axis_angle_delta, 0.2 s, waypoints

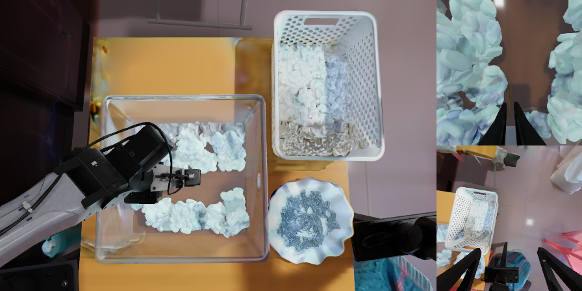R 278 -448 319, 47 1 -88, 1 -100 0, 92. L 193 103 23, -2 -17 -99, -99 13 0, 14. Camera 165 -30 651, 13 -1 -99, -13 -99 0

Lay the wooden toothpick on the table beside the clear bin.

right position: 0.0 0.0 0.0
left position: -0.1 -0.2 -0.4; rotation: -0.93 -0.37 0.09 0.7; gripper: 1.4
